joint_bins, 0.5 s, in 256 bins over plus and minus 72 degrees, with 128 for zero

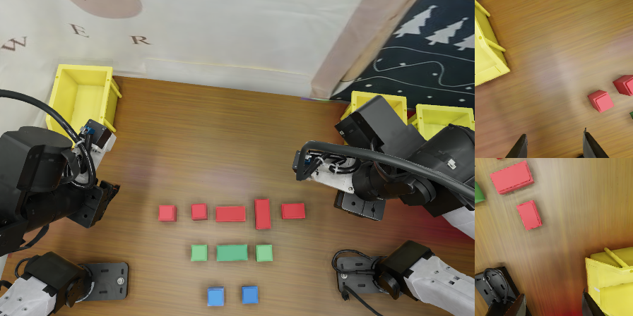R joints 35 65 59 -76 -2 -36, 151 -196 157, 9 11 -99, 95 -31 5, 46. L joints -29 49 49 -66 0 0, 168 220 166, 37 -20 -91, -47 -88 0, 46. Camera 49 -2 728, 27 -2 -96, -2 -100 1

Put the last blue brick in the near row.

119 131 128 128 128 121 129 128 128 128 128 128 128 128
